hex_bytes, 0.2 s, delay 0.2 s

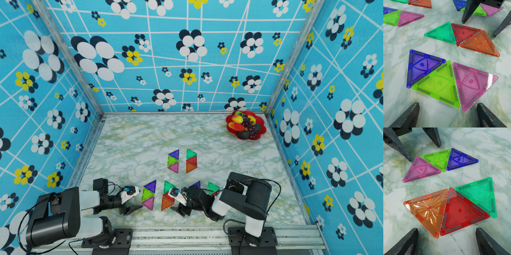R -79 885 269, -77 58 26, 33 0 95, 71. L -259 885 277, 77 57 29, 35 0 -94, 71. Camera 898, 0 77 64, 100 0 0

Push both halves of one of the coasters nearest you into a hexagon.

7F98018028008008003C98007FB8008008008003B3
